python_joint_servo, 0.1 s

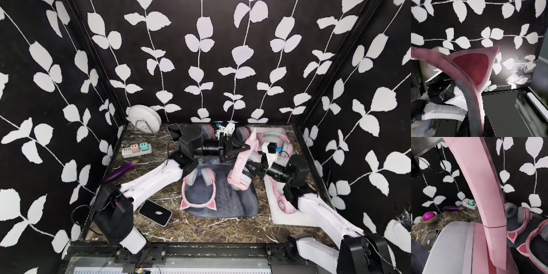R joints 10 65 31 28 -48 7, 307 -127 261, 54 84 -7, 82 -54 -20, 57. L joints -40 91 72 30 55 -95, 250 -83 402, -11 -99 10, -5 11 99, 15. Camera -109 58 897, 64 -1 -77, 0 -100 2
right.servo_j([0.174, 1.135, 0.539, 0.486, -0.841, 0.116])
right.gripper.move(0.057)
left.servo_j([-0.695, 1.595, 1.259, 0.525, 0.968, -1.665])
left.gripper.move(0.015)

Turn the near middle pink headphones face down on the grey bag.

right.gripper.move(0.017)
left.gripper.move(0.000)
